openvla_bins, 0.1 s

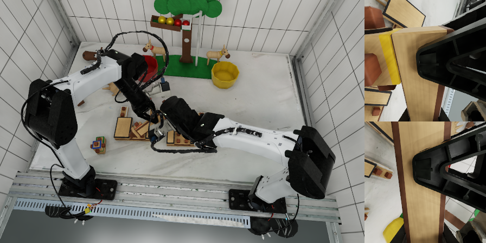R -40 -42 778, -34 -35 87, -52 -70 -49, 31. L -99 -9 782, 52 71 47, 29 37 -88, 23. Camera 847, 1 -48 -88

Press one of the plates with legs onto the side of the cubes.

128 128 128 128 128 128 0 127 130 128 127 127 129 0
